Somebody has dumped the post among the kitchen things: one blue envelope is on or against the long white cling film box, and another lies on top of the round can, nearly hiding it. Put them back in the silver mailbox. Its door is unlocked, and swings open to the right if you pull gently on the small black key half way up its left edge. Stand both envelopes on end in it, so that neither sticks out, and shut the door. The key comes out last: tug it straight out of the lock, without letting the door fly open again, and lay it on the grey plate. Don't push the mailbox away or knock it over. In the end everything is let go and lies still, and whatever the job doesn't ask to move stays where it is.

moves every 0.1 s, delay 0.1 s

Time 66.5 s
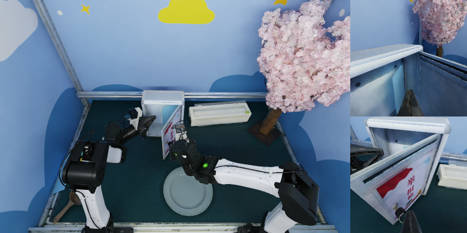C549 R507671367473539588596500529000 L484665392580486558559502419000

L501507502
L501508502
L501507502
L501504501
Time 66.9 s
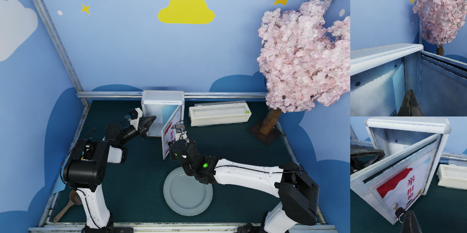C549 R507671367473539588596500529000 L484666392580486558559502419000

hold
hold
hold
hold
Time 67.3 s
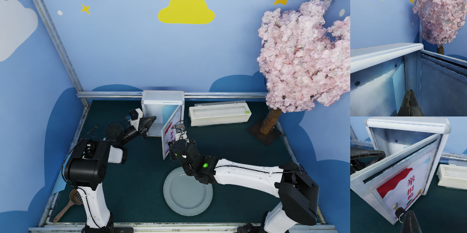C549 R507671367473539588596500529000 L484667392580485558559503419000

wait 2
L492507496495495505514
L484512492491490509507
L477515488487486512506
L472513486486484514500
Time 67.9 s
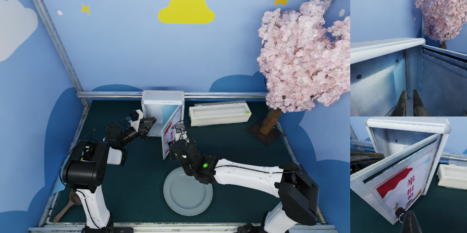C549 R507671367473539588596500529000 L483669391578491562562502422008

L468517489485482516505
L466526491481481516505
L465532491479481517506
L464535490478481517500
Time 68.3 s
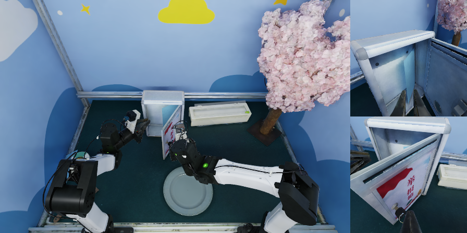C549 R507671367473539588596500529000 L475668389567507574574505433011

L462534489477481517506
L461531489478481516500
L461526490479481516506
L460520491481482516500
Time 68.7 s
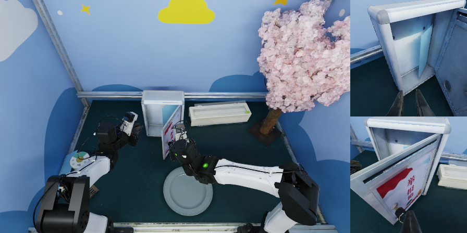C549 R507671367473539588596500529000 L465676387549531581585506447018

L460516491481482516506
L459515491482482516500
L458514490482482516506
L458514489482482516500
